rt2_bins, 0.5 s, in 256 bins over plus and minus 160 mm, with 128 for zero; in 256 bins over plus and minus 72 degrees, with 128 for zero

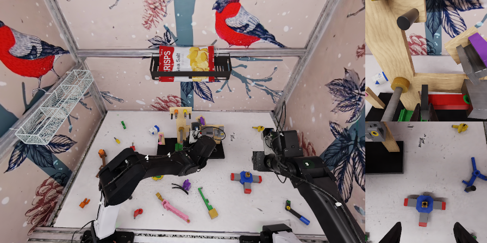R 250 -286 214, 60 1 -80, 1 -100 -1, 60. L 411 -17 165, 96 16 -24, 14 -99 -7, 8. Camera -120 -6 802, 70 4 -72, 3 -100 -2

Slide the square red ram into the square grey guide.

0 128 128 128 128 128 128 88 129 129 122 125 128 123 255
